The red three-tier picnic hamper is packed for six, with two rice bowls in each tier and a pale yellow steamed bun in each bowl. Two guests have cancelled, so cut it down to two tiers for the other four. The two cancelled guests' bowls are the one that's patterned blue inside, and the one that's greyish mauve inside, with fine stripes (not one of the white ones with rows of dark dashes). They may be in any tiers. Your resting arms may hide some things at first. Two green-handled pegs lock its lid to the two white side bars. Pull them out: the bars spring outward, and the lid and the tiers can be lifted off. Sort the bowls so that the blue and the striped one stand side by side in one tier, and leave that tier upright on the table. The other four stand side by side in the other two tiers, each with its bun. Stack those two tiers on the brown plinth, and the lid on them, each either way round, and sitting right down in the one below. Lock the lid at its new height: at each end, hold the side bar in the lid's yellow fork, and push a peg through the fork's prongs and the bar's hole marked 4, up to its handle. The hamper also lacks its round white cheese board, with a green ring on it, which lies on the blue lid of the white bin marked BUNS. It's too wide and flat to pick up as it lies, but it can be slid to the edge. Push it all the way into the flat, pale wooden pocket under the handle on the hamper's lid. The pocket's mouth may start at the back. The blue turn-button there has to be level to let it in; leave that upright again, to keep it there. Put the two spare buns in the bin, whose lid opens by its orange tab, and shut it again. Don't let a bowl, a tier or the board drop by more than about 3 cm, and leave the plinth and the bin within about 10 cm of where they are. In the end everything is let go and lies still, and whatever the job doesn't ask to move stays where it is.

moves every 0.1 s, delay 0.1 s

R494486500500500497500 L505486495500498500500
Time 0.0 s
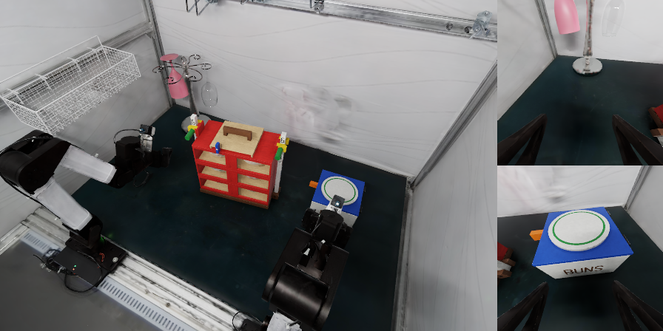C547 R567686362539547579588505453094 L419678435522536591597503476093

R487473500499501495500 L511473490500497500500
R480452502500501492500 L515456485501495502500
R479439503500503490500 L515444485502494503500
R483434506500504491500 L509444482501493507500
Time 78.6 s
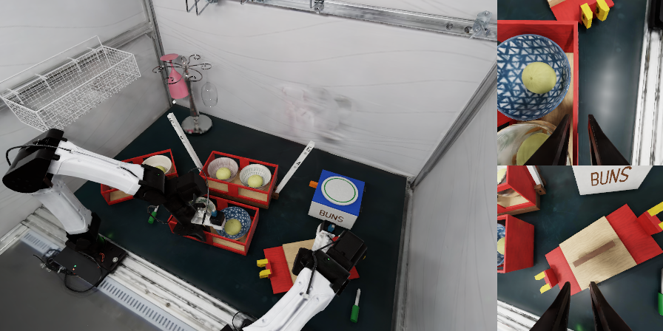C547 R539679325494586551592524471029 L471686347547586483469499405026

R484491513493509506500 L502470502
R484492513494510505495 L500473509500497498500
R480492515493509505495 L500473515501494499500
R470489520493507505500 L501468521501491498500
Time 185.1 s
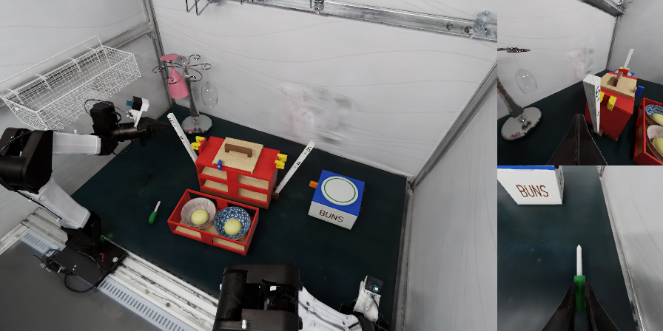C547 R574687302533566567591496459015 L435646428594508533533500406000

R469484527496502514490
R470488526496503513490
R473488525496503511490
R475488525497503509490
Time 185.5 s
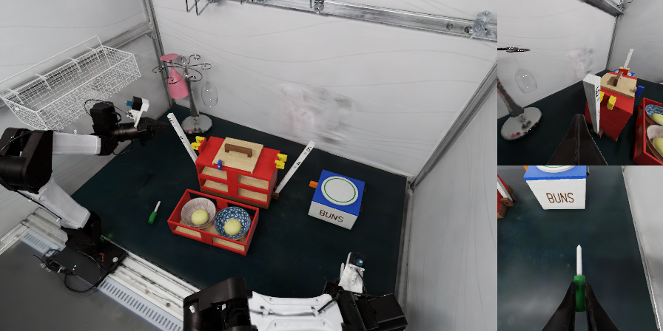C547 R561683313520573566594505466015 L435647428594508533533500406000

R488490515498505506490
R488489515499505504490
R486487517500505504490
R477483525501501503490
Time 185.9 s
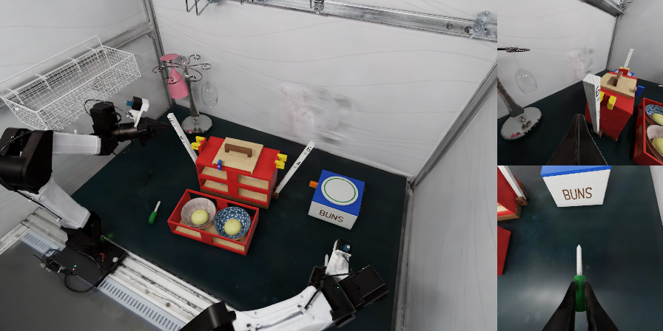C547 R552683319511577563594512468015 L435647428594508533533500406000

R488484518502504501490
R489484518502505502490
R486484520502505503490
R477482527503502503490
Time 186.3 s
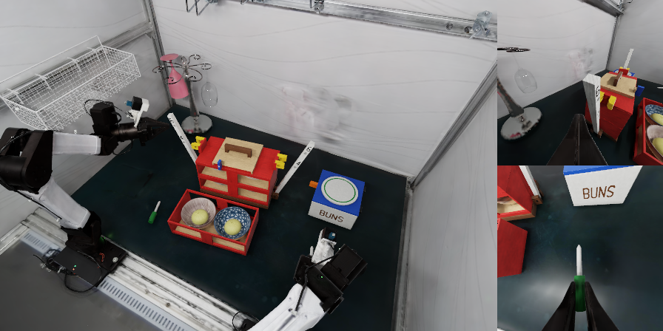C547 R543681325504579562594517472015 L435647428594508533533500406000

R488482520504505501490
R489481520506507502490
R488479523507507502490
R477476530508504503490
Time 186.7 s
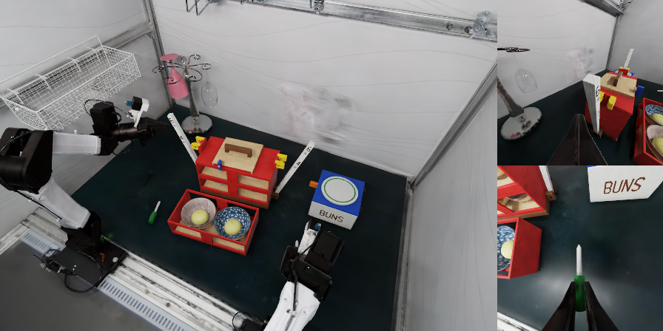C547 R534681329497581559594522474015 L435647428594508533533500406000

R488476527509505502490
R489474529510507502490
R487474531510508503490
R475472535511505504490
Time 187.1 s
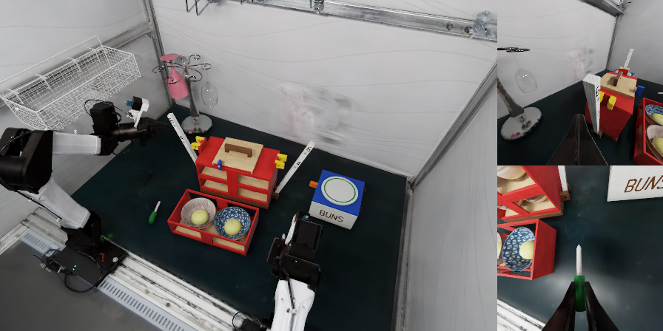C547 R525679333493580559593526476015 L435647428594508533533500406000

R486473530512507503490
R487472531513508504490
R483470533513508505490
R473468538513506506490
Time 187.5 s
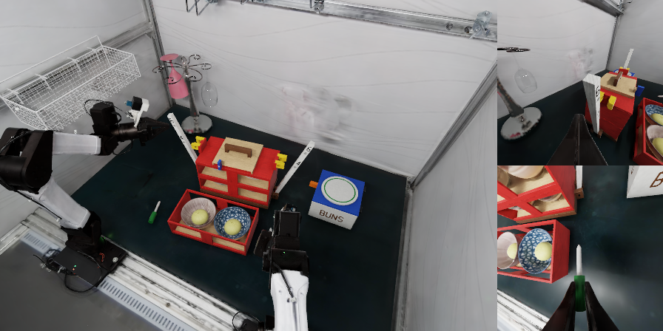C547 R516677338489580559592531476015 L435647428594508533533500406000

R481469534513506505490
R482470534514508505490
R479468534515508506490
R469466538515507507490
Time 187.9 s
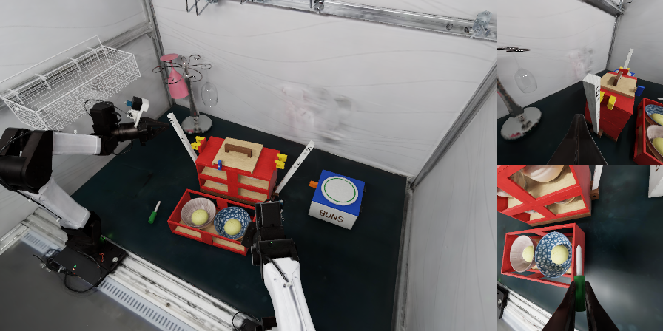C547 R507675343485579560591535476015 L435647428594508533533500406000

R480468533514507506490
R479467534515508507490
R476466535515508507490
R466466538515507508490
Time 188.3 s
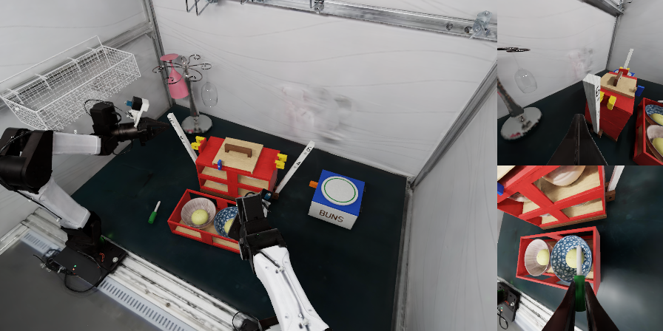C547 R496673349482576562589540476015 L435647428594508533533500406000

R476467533515507507490
R477466533516508507490
R474465533516509507490
R464464537516508508490
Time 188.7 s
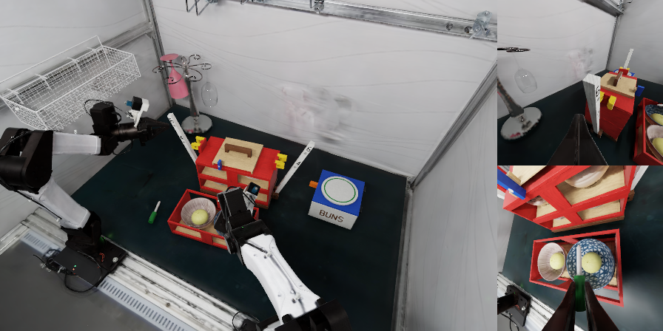C547 R488671354482574565587543476015 L435647428594508533533500406000

R475466532515508508490
R476466532516509508490
R473465532516509508490
R463464535517508508490
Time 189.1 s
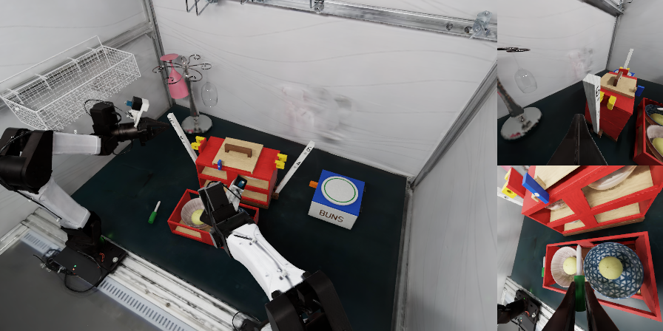C547 R479668359481570569586546476015 L435647428594508533533500406000

R473466530515507508490
R475466531516509509490
R473466532516510509490
R463466535517510509490
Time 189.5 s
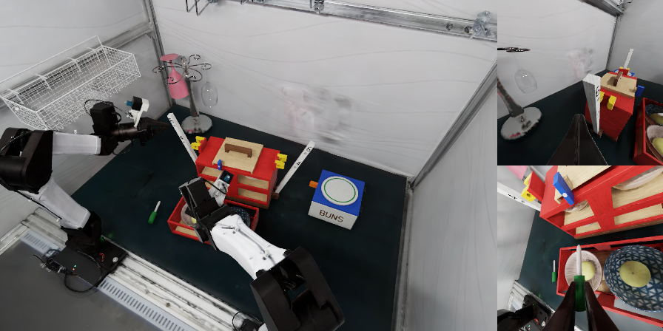C547 R467666365482565573584550477015 L435647428594508533533500406000

R472468528516508509490
R475467530517510509490
R475467534517512509490
R467466538518512509490
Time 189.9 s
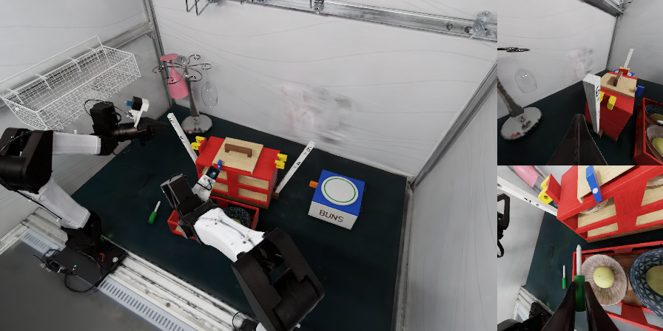C547 R459664370483560578582553477015 L435647428594508533533500406000

R471468541518513509490
R480468542518514509490
R491469540516512508490
R498470536514510508490
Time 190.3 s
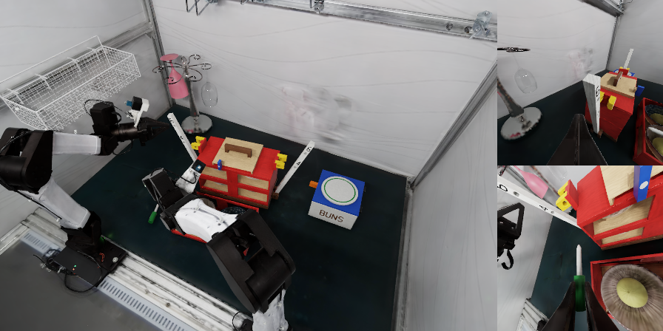C547 R450663380488553584579556476015 L435647428594508533533500406000

R504472532512508507490
R506473532510507507490
R506475526509506506490
R505477523509504505490
